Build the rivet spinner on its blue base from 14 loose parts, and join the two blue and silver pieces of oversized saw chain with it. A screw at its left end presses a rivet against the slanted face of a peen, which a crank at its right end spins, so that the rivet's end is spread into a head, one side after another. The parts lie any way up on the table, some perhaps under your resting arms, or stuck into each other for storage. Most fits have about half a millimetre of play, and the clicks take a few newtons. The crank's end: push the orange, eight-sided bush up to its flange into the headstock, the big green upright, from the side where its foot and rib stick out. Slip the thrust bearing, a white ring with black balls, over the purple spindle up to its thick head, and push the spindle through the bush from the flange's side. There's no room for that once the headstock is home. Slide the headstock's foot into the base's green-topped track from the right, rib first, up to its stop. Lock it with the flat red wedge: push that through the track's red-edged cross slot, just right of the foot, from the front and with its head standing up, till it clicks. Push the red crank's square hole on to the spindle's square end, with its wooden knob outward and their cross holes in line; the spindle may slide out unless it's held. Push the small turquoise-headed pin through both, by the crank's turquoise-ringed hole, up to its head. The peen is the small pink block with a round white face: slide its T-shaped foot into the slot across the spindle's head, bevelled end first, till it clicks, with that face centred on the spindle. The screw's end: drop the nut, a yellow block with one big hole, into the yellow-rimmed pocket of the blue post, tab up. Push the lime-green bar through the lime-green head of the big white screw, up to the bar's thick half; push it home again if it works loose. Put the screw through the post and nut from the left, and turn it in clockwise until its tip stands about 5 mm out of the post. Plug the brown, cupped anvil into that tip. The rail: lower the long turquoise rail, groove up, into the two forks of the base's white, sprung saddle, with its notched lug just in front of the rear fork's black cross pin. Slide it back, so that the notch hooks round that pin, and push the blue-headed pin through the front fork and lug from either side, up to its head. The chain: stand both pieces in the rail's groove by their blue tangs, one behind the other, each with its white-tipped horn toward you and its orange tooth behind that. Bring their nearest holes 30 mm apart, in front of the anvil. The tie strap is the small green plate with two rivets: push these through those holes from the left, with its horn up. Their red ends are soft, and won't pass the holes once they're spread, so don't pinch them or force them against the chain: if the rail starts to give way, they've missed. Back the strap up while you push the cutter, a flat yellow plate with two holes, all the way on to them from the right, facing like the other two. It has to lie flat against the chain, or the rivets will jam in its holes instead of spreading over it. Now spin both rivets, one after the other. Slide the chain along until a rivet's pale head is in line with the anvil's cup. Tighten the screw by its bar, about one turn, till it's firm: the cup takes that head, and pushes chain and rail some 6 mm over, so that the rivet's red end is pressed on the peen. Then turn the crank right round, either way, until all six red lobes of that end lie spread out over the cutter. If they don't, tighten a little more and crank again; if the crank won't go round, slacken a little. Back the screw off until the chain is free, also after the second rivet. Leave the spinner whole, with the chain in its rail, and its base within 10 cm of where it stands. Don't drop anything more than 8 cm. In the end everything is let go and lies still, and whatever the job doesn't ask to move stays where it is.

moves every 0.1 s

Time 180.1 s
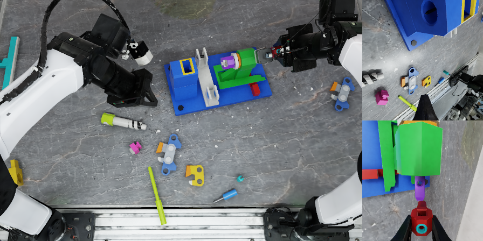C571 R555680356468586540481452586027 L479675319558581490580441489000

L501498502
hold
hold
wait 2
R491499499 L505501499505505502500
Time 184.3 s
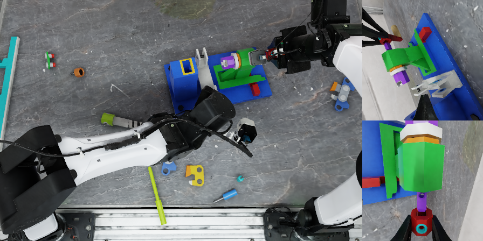C571 R552680355468586540481453586027 L518681327541557571466582453000

L491504534524497507500
L490503531521497506500
L491503523515497504500
L492504519512497503500
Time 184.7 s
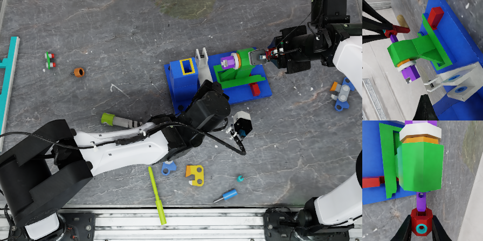C571 R552680355468586540481453586027 L517680334539545580462587469000

L493505516510497502500
L492509516509497503500
L490512515508497503500
L490513515507497503500
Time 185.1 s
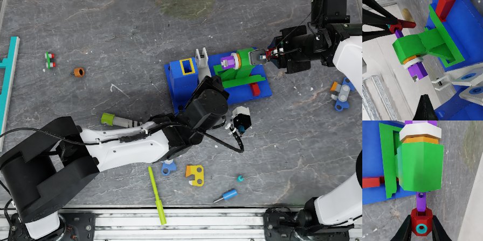C571 R552680355468586540481453586027 L517678338538538584460589477000

L490512514507497503500
L491511513507497503500
L491512509505497502500
L492513506503497501500
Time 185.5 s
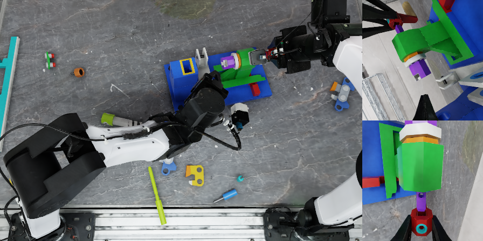C571 R552680355468586540481453586027 L516678340537534587458589483000

L492514504
L493514504
L493516504
L492517503499497501500
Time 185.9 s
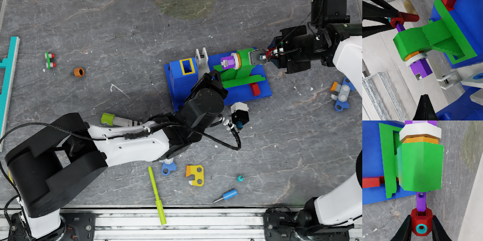C571 R552680355468586540481453586027 L516678341537532587459590484000

L493515503
L495508502
hold
L500498500
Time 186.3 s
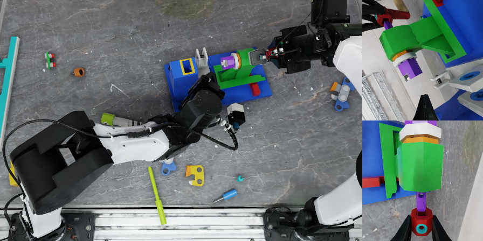C571 R552680355468586540481453586027 L514681341534533588458589483000

hold
hold
hold
L503502505500500500500
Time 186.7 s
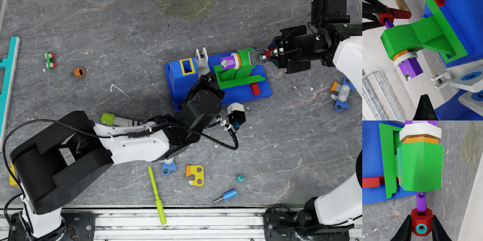C571 R552680355468586540481453586027 L514681341534533588459589483000

L506504509501500501500
L507505513502501501500
L509502514503501501500
L509495511504501500500
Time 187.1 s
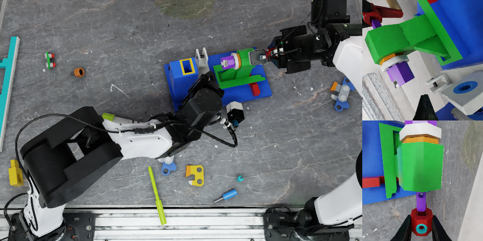C571 R552680355468586540481453586027 L514686344533534588457588482000

L512491509504502499500
L514491507503502499500
L514492508503502500500
L514495507502502500500
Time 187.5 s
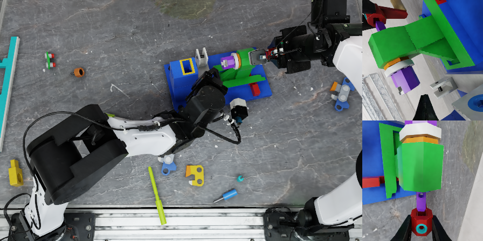C571 R552680355468586540481453586027 L517685346533532589458589484000

L511496506
L508496504
L507496503
L506495502
L506495502
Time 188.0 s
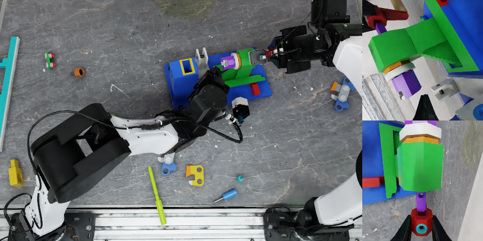C571 R552680355468586540481453586027 L518685347533531589458589484000

L506495502
L505497502
L503499501
L502502500
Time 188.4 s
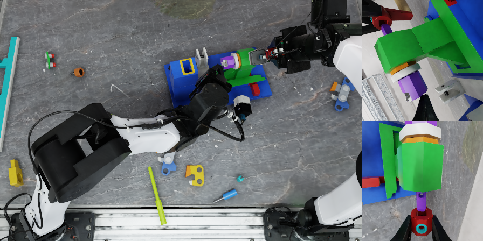C571 R552680355468586540481453586027 L519683347534530589458590486000

L501502500
hold
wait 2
R500501499502500501490
R500500499505500502490
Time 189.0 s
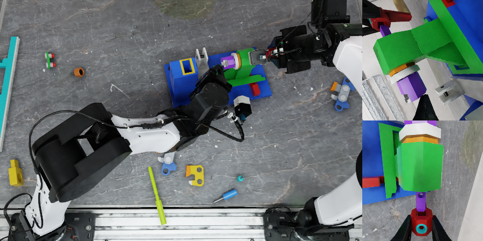C571 R552680355468586540481452586027 L519684347534531589457589486000

R500501499504500502490
R500499498503500502490
R500493500504500502490
R500493500503500502490
